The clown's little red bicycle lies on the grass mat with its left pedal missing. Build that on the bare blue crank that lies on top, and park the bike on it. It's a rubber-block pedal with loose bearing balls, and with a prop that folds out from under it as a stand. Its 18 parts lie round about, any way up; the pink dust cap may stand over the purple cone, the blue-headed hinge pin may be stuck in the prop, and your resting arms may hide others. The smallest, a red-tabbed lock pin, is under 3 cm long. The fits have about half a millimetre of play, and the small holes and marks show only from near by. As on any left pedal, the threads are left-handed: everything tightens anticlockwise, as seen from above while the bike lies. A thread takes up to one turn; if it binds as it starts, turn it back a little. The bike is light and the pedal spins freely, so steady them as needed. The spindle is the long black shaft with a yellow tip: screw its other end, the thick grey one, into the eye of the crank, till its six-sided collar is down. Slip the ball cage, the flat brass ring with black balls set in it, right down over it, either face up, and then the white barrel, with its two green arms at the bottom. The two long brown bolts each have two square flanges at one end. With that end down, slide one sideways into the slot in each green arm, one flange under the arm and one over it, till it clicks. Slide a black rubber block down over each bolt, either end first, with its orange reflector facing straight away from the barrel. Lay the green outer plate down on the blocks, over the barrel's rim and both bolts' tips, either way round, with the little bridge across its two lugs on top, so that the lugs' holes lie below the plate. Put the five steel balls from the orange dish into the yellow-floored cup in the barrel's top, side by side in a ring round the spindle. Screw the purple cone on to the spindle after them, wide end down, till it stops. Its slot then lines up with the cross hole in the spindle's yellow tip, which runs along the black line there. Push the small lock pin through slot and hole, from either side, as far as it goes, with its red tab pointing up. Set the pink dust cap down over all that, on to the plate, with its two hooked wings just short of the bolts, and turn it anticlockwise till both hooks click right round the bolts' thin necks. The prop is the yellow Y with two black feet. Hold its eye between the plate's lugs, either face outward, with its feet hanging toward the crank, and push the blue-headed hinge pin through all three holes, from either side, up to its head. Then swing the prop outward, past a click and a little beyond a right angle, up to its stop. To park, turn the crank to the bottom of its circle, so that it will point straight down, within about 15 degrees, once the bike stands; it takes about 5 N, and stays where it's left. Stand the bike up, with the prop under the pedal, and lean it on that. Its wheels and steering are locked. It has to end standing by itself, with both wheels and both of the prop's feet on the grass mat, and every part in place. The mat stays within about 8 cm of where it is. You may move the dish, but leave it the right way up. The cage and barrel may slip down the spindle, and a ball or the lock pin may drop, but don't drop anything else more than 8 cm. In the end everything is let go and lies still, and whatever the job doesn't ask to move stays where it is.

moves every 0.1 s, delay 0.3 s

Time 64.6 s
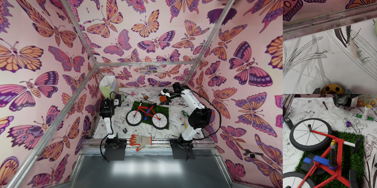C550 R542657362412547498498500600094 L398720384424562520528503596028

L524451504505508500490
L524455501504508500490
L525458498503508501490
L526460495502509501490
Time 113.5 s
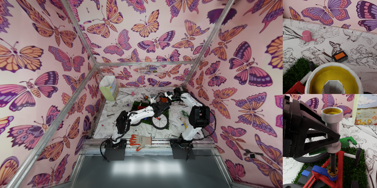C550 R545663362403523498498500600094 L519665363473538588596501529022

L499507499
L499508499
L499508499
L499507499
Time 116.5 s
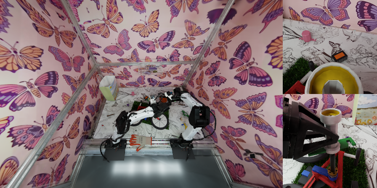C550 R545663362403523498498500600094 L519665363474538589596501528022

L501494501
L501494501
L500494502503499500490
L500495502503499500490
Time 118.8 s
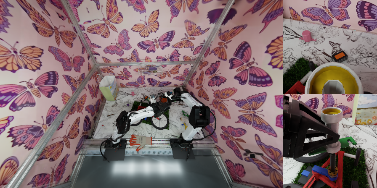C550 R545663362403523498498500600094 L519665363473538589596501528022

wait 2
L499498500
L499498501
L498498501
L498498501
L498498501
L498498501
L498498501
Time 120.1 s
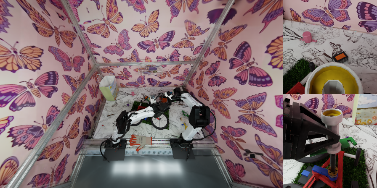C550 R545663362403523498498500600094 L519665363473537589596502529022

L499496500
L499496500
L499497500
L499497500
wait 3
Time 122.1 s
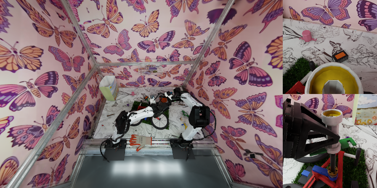C550 R545663362403523498498500600094 L519666363473538589596501528022

L500505500
L500503500
L501502500
hold
hold
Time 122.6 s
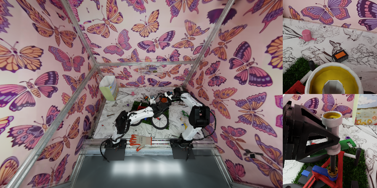C550 R545663362403523498498500600094 L519667363473538589596501528022

L502502501501499499490
L503504501
L503509501
L503514501
L503521501501499499490
L503525502
L503531502
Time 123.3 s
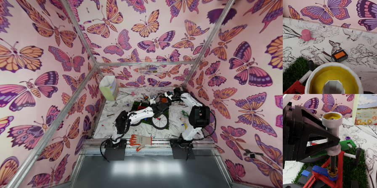C550 R545663362403523498498500600094 L519667363474538589596500528022

L503533502
L503529502
L503527502
L503525501500500501490
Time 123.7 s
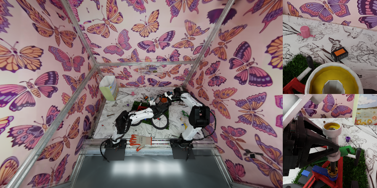C550 R545663362403523498498500600094 L519672363474538589596499528022

L502526501
L502525501
L502522501
L502524501499500502490
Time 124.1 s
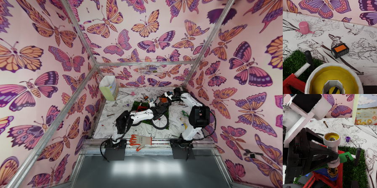C550 R545663362403523498498500600094 L518678363474538589596499528022

L502527501
L501529501498499502490
L501532501497499502490
L501532501496499502490
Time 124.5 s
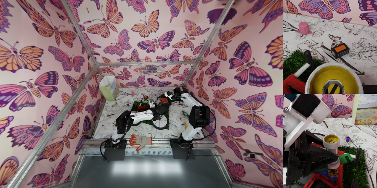C550 R545663362403523498498500600094 L518679363474536590596499528022

L501532500496499502490
L501531500496499501490
L501531500496500501490
L501532500496500501490
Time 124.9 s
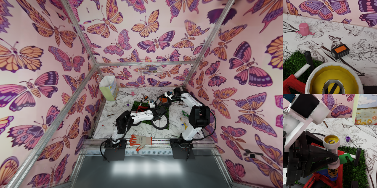C550 R545663362403523498498500600094 L518679363474535590596499528022

L501531500496500501490
L501531500495500501490
L501532500495500501490
L501532500494500501490
L501532500494500501490
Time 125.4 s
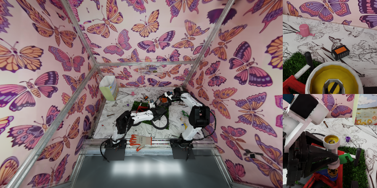C550 R545663362403523498498500600094 L518679363473533590596499528022

L501532500494500501490
L501532500494500501490
L501532500494500501490
L500500500500500500490
L500500500
L500495500
L500494500
L500494500
L500494500
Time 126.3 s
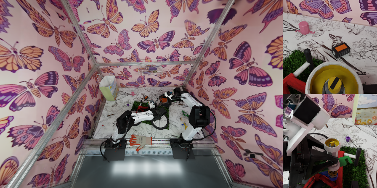C550 R545663362403523498498500600094 L518681363473535590596500528022

L500492500500500501490
L500491499499500501490
L500490499498500501490
L501488500498500501490
L501488500
L501491500
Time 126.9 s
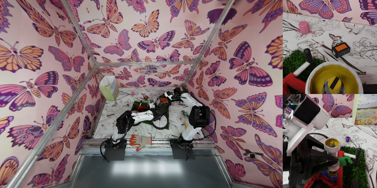C550 R545663362403523498498500600094 L518681363473535590596500528022

L501493500
L501493500
L501493500
L501493500
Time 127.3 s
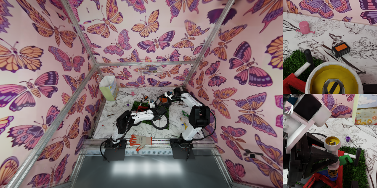C550 R545663362403523498498500600094 L518680363473536589596501528022

L501494500
L501496500
L501498500
hold
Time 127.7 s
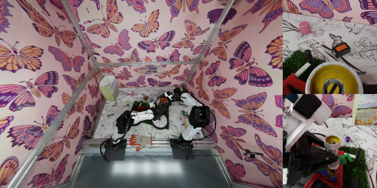C550 R545663362403523498498500600094 L518679363473537589596501528022

hold
hold
hold
L501500499
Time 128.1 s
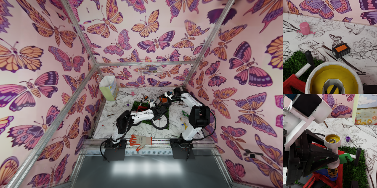C550 R545663362403523498498500600094 L519679363473537589596501528022

L502501499
L502503498501499500490
L501504499
L500505500
L500504500
L500503500
L500502500
L500502500
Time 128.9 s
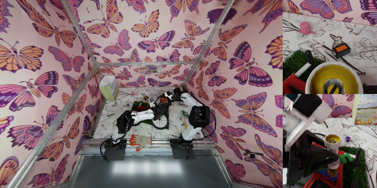C550 R545663362403523498498500600094 L519679363472537589596501529022

hold
hold
hold
hold
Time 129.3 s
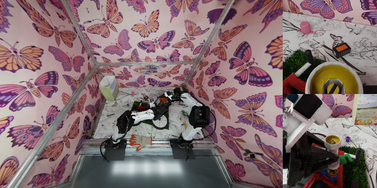C550 R545663362403523498498500600094 L519679364472537589595501530022

hold
L501501500501500500490
L502503501502500499490
L501507501
L501512500501501500490
L501512500
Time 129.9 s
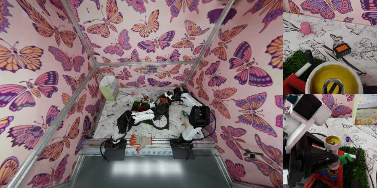C550 R545663362403523498498500600094 L519680364472536589595501530022

L501514500
L500514500
L500515500
L499517500
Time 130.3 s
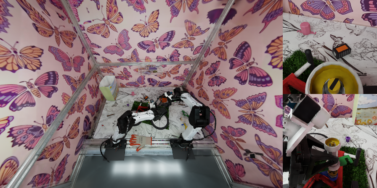C550 R545663362403523498498500600094 L519681364472534590595500530022

L499517500
L499519500498501501490
L500518500
L500518500497501501490
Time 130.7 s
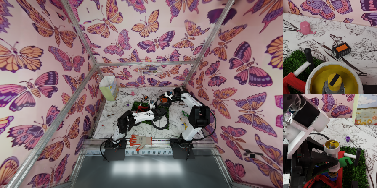C550 R545663362403523498498500600094 L519682363472533590595500530022

L500518499497501500490
L500518499497501500490
L500518499497501500490
L500518500497501500490
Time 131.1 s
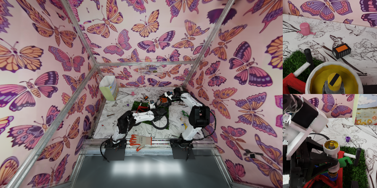C550 R545663362403523498498500600094 L519682363472532590596501530022

L500518499496501500490
L501517499496501500490
L501517499495501500490
L501516499495501500490
L501513499496501500490
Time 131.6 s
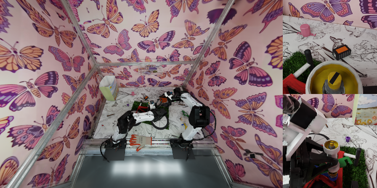C550 R545663362403523498498500600094 L519682363472531591595500530022

L500511499496501500490
L500509499496502500490
L501498499
L500495498
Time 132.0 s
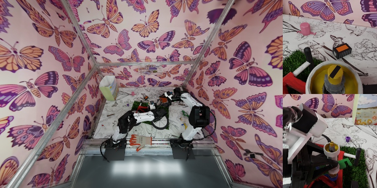C550 R545663362403523498498500600094 L519684363471531591595501530022

L500495498
L500495498
L500496499
L500496499
